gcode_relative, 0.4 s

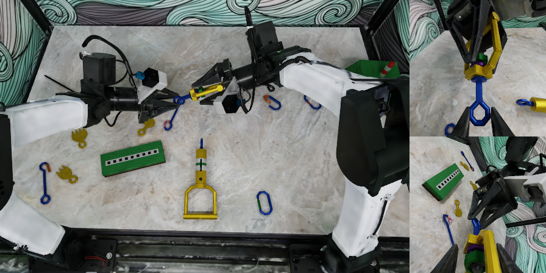R 369 8 157, -15 93 -35, 44 38 82, 44. L 362 78 132, 20 -92 -33, -98 -17 -10, 24. Camera -2 -18 698, 42 3 -91, 2 -100 -2

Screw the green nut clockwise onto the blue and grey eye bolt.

T1 G91 G1 X-1.4 Y1.7 Z0.1 A-0.1 B-0.2 C0.1 S44.2
T2 G91 G1 X-0.6 Y-0.8 Z-0.2 A0.0 B0.0 C0.0 S0.0
